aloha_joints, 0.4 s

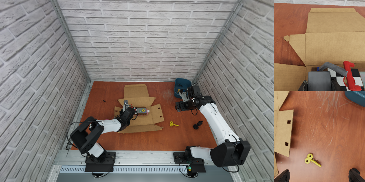R joints 5 74 70 -61 -2 -5, 298 -271 203, 41 8 -91, 18 -98 0, 85. L joints -41 88 33 17 -36 -26, 341 135 92, 86 3 -51, 5 -100 2, 30. Camera -124 64 901, 63 -1 -78, 0 -100 1
[-0.710, 1.543, 0.576, 0.295, -0.634, -0.460, 0.32, 0.086, 1.292, 1.229, -1.070, -0.039, -0.092, 0.90]

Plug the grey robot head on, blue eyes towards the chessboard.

[-0.711, 1.560, 0.573, 0.293, -0.626, -0.474, 0.45, 0.086, 1.292, 1.230, -1.070, -0.037, -0.091, 0.90]
